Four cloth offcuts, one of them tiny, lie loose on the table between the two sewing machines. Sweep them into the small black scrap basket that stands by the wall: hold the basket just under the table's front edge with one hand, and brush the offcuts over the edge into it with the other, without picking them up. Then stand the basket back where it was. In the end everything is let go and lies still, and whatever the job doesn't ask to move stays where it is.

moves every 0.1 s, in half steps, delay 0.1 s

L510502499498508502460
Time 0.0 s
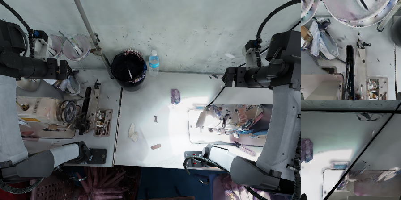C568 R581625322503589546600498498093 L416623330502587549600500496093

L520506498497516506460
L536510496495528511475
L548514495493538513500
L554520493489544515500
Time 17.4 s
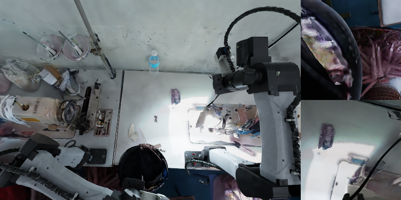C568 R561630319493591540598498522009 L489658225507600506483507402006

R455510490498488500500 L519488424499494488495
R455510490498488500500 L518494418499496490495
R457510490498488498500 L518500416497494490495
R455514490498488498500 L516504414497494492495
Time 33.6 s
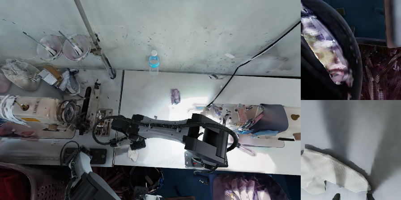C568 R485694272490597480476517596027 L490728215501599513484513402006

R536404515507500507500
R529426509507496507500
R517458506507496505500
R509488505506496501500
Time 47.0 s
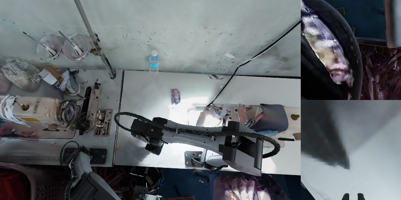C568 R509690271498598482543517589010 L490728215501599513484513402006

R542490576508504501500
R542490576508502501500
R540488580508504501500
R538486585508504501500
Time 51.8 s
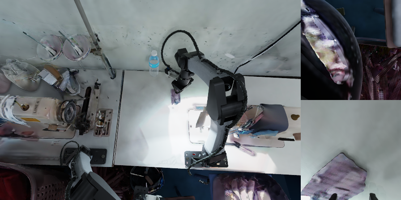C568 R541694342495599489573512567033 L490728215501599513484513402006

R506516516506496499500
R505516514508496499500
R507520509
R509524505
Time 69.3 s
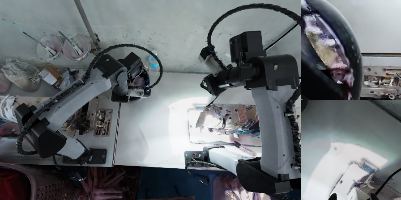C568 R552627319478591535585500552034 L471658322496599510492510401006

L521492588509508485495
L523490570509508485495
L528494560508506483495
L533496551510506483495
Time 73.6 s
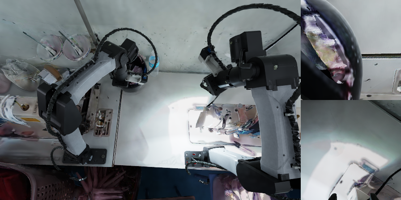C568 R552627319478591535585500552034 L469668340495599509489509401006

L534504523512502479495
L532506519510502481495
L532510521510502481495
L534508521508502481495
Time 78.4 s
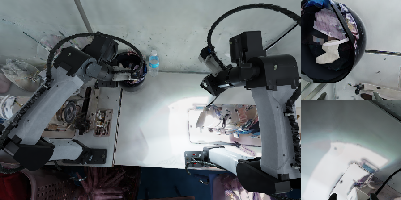C568 R552627319478591535585500552034 L468640333518591538494539408046

L502496498
hold
hold
hold
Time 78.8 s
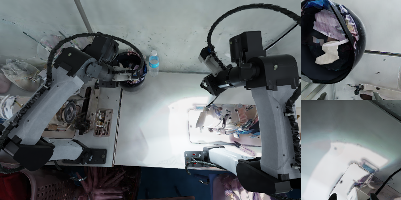C568 R552627319478591535585500552034 L468640333518591538494539408046

hold
hold
hold
hold
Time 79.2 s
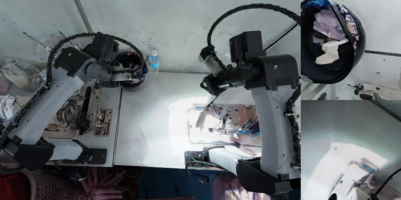C568 R552627319478591535585500552034 L468640333518591538494539408046

hold
hold
hold
hold
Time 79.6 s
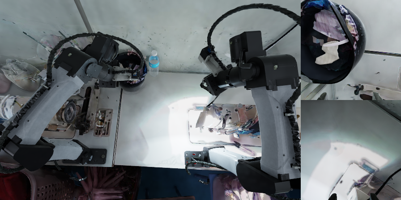C568 R552627319478591535585500552034 L468640333518591538494539408046

hold
hold
hold
hold
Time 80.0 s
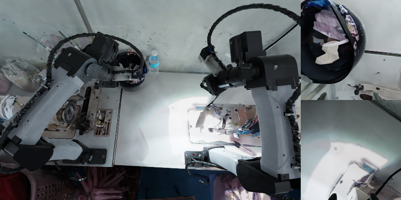C568 R552627319478591535585500552034 L468640333518591538494539408046

done
